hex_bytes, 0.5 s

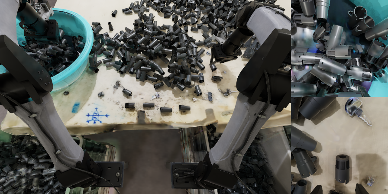R 327 504 412, -3 99 12, 99 1 16, 44. L -380 407 440, -11 95 29, 99 9 9, 39. Camera 563, -1 91 42, 100 1 0

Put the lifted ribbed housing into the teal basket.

80081A95B80E7FE80E85079D8149397F87EE7F9FFF
